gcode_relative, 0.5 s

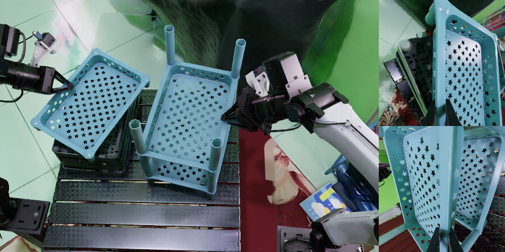R 222 -138 211, 11 71 -69, -9 -69 -72, 11. L 309 278 147, 30 -64 -71, -36 -76 54, 12. Camera -220 -93 988, 47 5 -88, 11 -99 0

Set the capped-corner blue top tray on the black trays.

T1 G91 G1 X0.1 Y0.1 Z0.0 A0.1 B0.0 C0.0 S0.0
T2 G91 G1 X0.1 Y-0.5 Z-0.8 A-0.3 B-0.1 C-0.1 S0.0
